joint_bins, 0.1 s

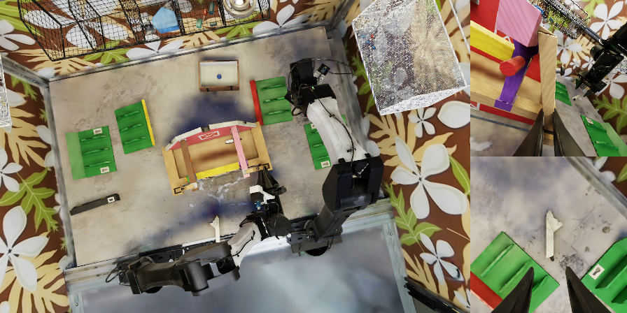R joints -2 120 92 -45 16 45, 464 -360 65, 25 -29 -92, -74 -67 0, 44. L joints -81 146 84 64 -84 -28, 244 -165 91, 100 5 -1, 4 -86 50, 13. Camera 248 -70 867, 8 -2 -100, -21 -98 0

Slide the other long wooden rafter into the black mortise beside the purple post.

128 128 128 128 128 128 121 128 128 128 128 128 128 72
